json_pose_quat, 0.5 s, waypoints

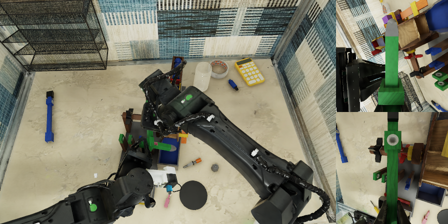R 328 -4 212, 28 38 -88, -8 -91 -42, 14. L 258 20 232, 92 -20 -34, -23 43 -87, 20. Camera 19 -46 827, 49 -2 -87, -5 -100 -1
{"right": {"position": [0.328, -0.004, 0.212], "rotation": [0.207, -0.967, 0.069, -0.130], "gripper": 0.014}, "left": {"position": [0.258, 0.020, 0.232], "rotation": [0.438, -0.381, 0.725, -0.372], "gripper": 0.020}}

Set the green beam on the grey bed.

{"right": {"position": [0.329, 0.001, 0.217], "rotation": [0.220, -0.963, 0.071, -0.136], "gripper": 0.000}, "left": {"position": [0.254, 0.011, 0.228], "rotation": [0.428, -0.376, 0.731, -0.376], "gripper": 0.000}}
